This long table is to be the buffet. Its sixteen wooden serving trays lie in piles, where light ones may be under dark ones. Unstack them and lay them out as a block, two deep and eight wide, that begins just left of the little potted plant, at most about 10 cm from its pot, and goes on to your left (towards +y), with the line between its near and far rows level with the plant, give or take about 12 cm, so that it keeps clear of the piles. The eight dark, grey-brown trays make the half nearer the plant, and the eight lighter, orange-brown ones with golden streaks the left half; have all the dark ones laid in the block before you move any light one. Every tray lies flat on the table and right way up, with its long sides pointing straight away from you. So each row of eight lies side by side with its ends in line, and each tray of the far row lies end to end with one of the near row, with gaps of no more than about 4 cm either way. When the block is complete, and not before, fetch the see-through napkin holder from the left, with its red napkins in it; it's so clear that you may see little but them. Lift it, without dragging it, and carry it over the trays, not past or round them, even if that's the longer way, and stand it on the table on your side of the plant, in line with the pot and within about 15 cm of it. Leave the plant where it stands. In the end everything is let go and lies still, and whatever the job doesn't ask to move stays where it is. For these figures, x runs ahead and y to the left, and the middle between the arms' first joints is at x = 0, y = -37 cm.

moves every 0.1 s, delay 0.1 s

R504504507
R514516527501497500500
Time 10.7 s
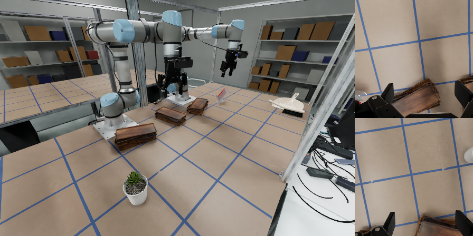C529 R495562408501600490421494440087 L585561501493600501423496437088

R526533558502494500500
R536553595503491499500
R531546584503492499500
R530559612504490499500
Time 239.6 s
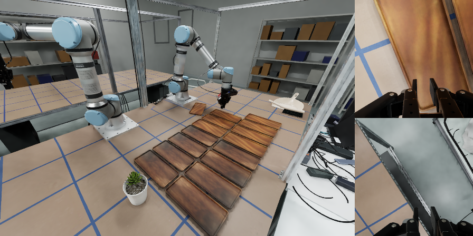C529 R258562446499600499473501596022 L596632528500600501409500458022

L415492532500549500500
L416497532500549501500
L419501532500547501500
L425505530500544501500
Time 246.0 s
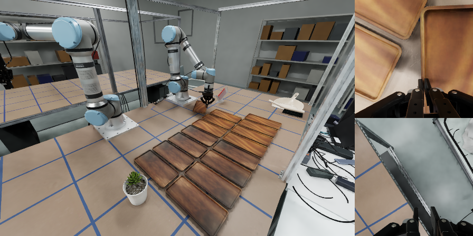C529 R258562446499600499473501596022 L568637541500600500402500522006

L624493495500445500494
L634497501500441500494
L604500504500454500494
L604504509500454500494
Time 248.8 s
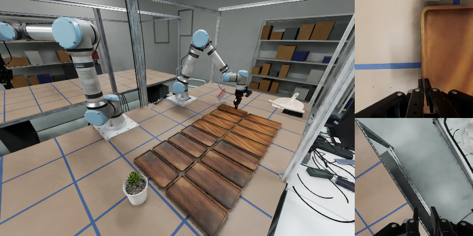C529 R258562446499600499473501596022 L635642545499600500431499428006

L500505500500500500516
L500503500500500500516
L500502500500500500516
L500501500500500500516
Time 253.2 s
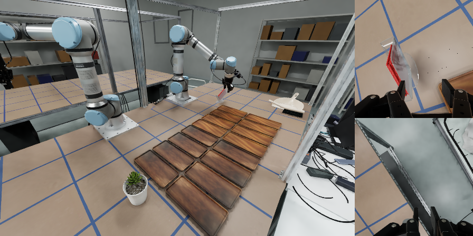C529 R258562446499600499473501596022 L614606571516588545543535417057

L484472521505477479500
L486476518504481482500
L489481514503485485500
L492487510502490489500
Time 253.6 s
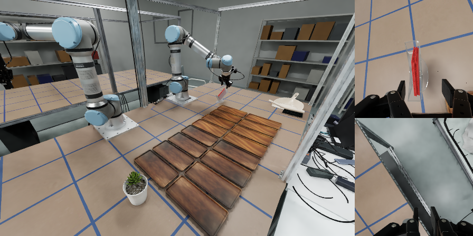C529 R258562446499600499473501596022 L610599576521582553564529429057

L494492506502494493500
L496496504501496496500
L498498502
hold
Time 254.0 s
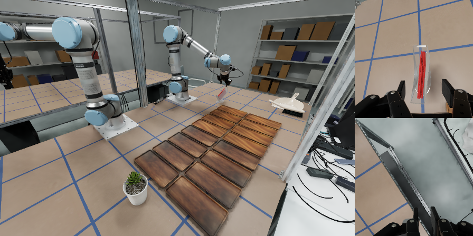C529 R258562446499600499473501596022 L609596578524579556571525434057

hold
hold
hold
hold
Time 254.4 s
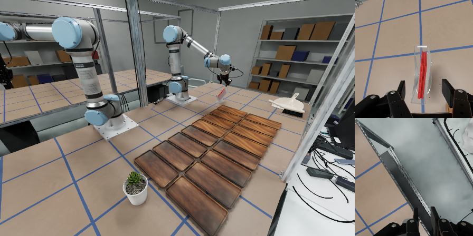C529 R258562446499600499473501596022 L609596578524579556572525435057

L502506502500503501500
L504511504500506501500
L504511504500506501500
L505515506500507500500
L505517507500507500500
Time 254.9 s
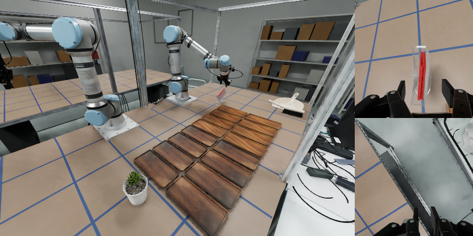C529 R258562446499600499473501596022 L609598579525579555569525432057

L504514506500506500500
L505515507500505500500
L506516508500505500500
L505513507500504500500
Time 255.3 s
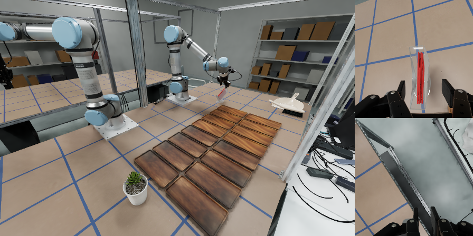C529 R258562446499600499473501596022 L610601580528579554566525429057

L505515508
L506516509
L505513507
L505515509
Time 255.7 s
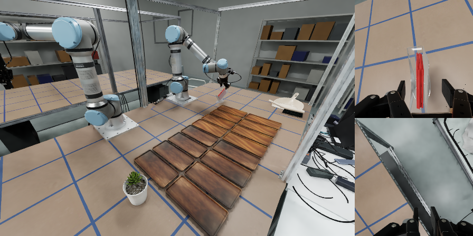C529 R258562446499600499473501596022 L611604582530579553564525427057

L506516510
L506518511
L507519512
L507520513
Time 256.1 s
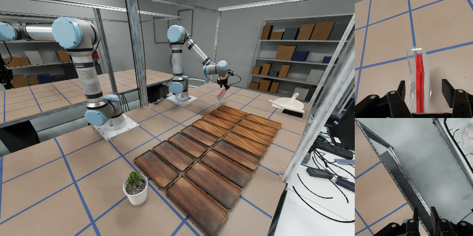C529 R258562446499600499473501596022 L613608584530579553564525427057

L508520513
L507519512
L506517511
L505514509
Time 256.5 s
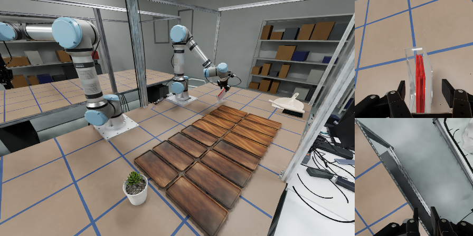C529 R258562446499600499473501596022 L614612587530579553564525427057

L504511507
L503508505500500501460
L502505503500500501460
L501503502500500501460
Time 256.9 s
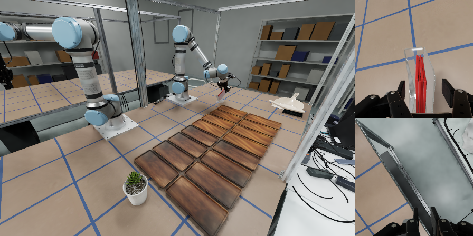C529 R258562446499600499473501596022 L615615589530579553564525427057

L501502501
L501501501500501500460
L501501501500501500468
L501501501500501500479
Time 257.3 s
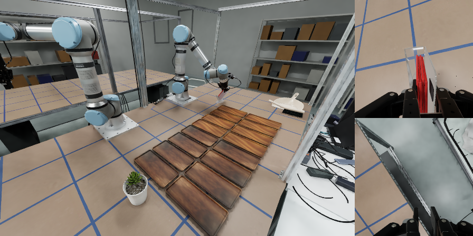C529 R258562446499600499473501596022 L616616589529579553563526427021

L500501501500500500479
L499499500500500500479
L499497500
L499491500
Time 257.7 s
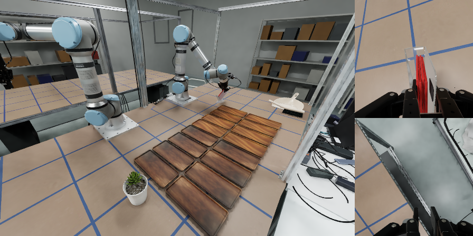C529 R258562446499600499473501596022 L616616590530579553563525427021

L499485500
L500480500
L501477500
L501475500
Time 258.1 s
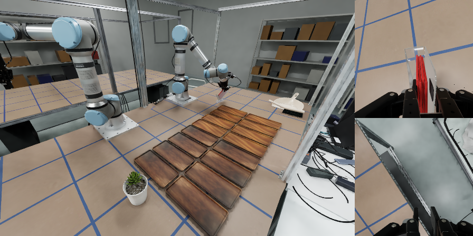C529 R258562446499600499473501596022 L615613590529579553563526427021

L501474500
L501474499
L501474499
L501480499
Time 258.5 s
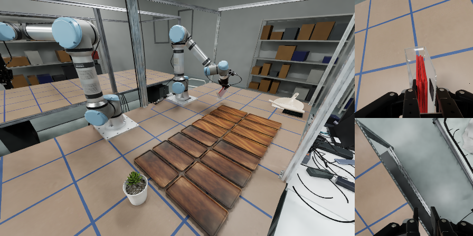C529 R258562446499600499473501596022 L616608590529579553563526427021

L500486499
L500491500
L500494500
L500496500
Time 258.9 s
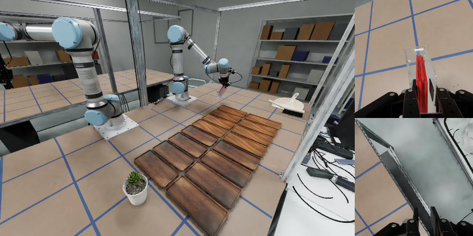C529 R258562446499600499473501596022 L616604590529579553563526427021

L501497499
L501498499
hold
hold
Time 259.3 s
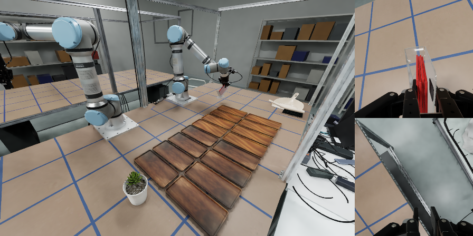C529 R258562446499600499473501596022 L616604590530579553563526427021

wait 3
L503500493500502501490
L513497471499509502490
L526495436498519504490
L537492391496532506490
L532493403496528505490
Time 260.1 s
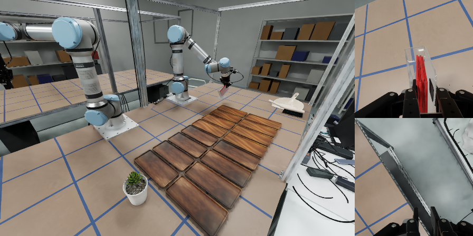C529 R258562446499600499473501596022 L619603583532580551558526423021

L532492364496538507490
L521495394497530505490
L515494349497541507490
L508496381497532505490
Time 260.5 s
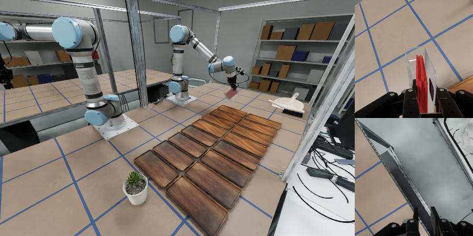C529 R258562446499600499473501596022 L627601555541583538533525409021

L495495332497544506490
L491497367498534505490
L469497319497547506490
L471499358498537505490
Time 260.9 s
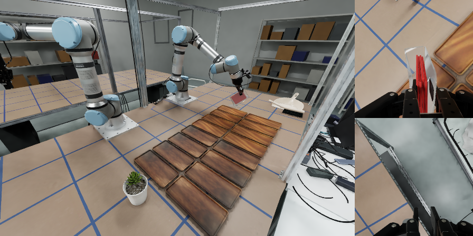C529 R258562446499600499473501596022 L628599520546586521502523403021

L474500394499528503490
L448501357498538504490
L456501389499530503490
L418502337498544504490
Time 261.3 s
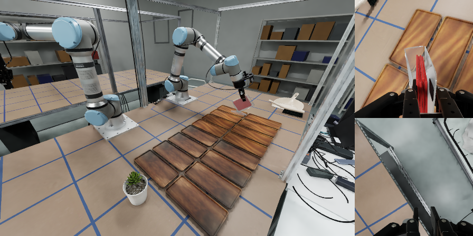C529 R258562446499600499473501596022 L621599487547588506472521406021

L431502371499535503490
L444502403499527502490
L412503378499536502490
L429503406499528502490
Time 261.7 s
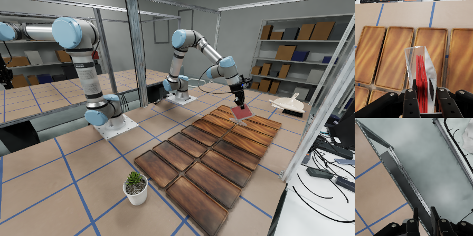C529 R258562446499600499473501596022 L606599456545589491445519418021

L387505373498540502490
L408505402499531502490
L429504428499523501490
L404505417499529501490
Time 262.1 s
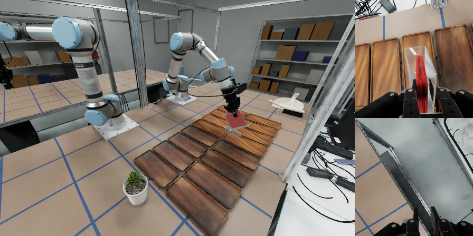C529 R258562446499600499473501596022 L585599429539589478425517436021

L382506409498533501490
L397505424498529501490
L393506428498529501490
L413505446499523500490
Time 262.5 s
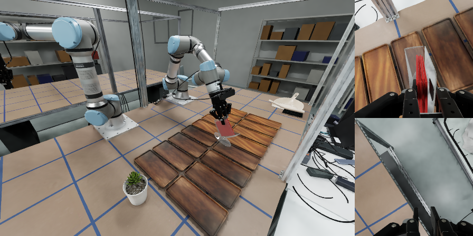C529 R258562446499600499473501596022 L562600409532589468412516456021

L438504463499516500490
L461503477500510500490
L479503488500505500490
L490502495
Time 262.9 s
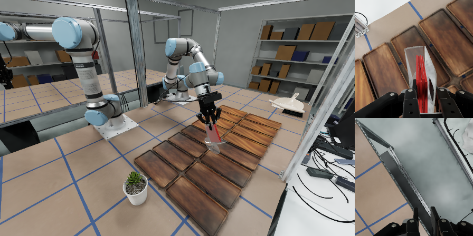C529 R258562446499600499473501596022 L545601399527589463406515469021

L495502498
L498502499
L499502500
hold
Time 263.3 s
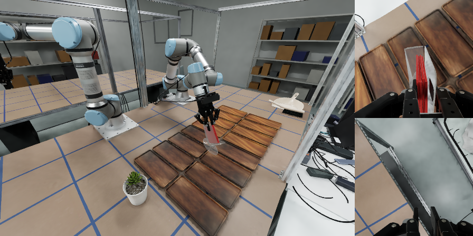C529 R258562446499600499473501596022 L543601398526589463406515471021

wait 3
L491501495500504500490
L462502481499513500490
L420504463498527500490
L370504447495542499490
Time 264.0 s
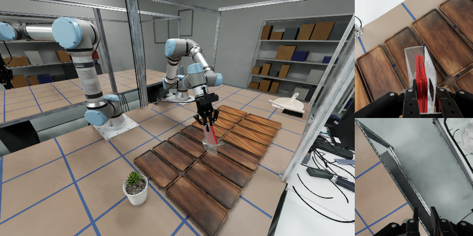C529 R258562446499600499473501596022 L540602396525589461405515475021

L385503454496537499490
L351503451494547499490
L386502466495535499490
L354502466493544498490
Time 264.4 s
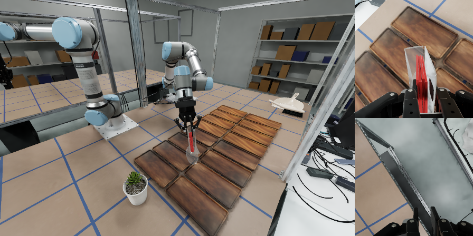C529 R258562446499600499473501596022 L511603384511587453401516506021

L387501476494534498490
L358501478491542498490
L391500486493532498490
L371500490491538498490
